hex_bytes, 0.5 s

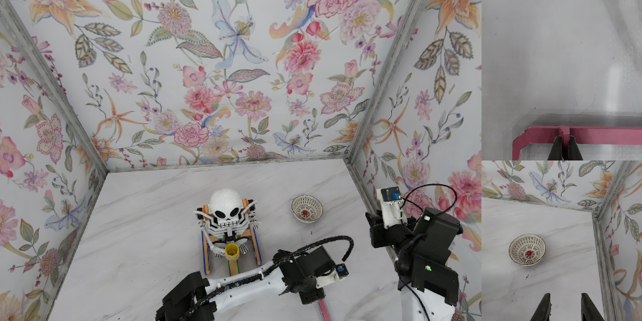R 343 593 364, -5 48 88, 99 -11 12, 26. L 208 825 255, 47 88 11, 18 2 -98, 7. Camera 866, -2 72 70, 100 2 0

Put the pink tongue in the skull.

7DD6B280794D8748D781681D7CD51E84B8B1A11FFF
